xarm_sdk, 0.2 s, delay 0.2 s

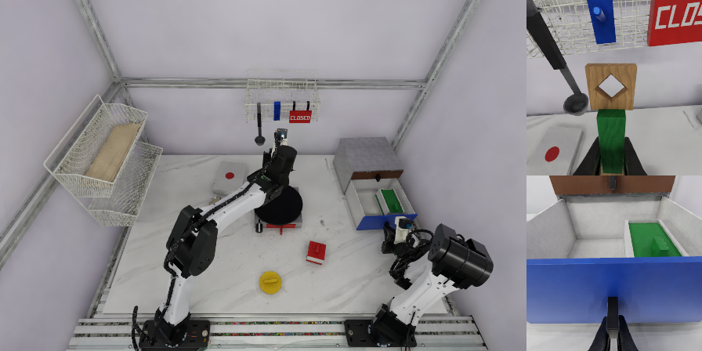R 331 -422 46, 95 5 -30, 6 -100 0, 8. L 517 -5 276, 97 -2 -25, -4 -100 -6, 17. Camera -126 54 890, 65 -1 -76, 0 -100 1
right.set_servo_cartesian([330.8, -421.8, 45.9, -179.7, -72.5, 3.0])
right.set_gripper_position(74)
left.set_servo_cartesian([517.4, -4.9, 275.6, -165.8, -75.1, -15.9])
left.set_gripper_position(160)

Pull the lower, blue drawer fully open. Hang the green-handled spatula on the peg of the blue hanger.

right.set_servo_cartesian([330.9, -421.9, 45.9, -179.8, -72.5, 3.0])
right.set_gripper_position(8)
left.set_servo_cartesian([521.5, -3.5, 302.8, -181.4, -80.1, 1.1])
left.set_gripper_position(4)
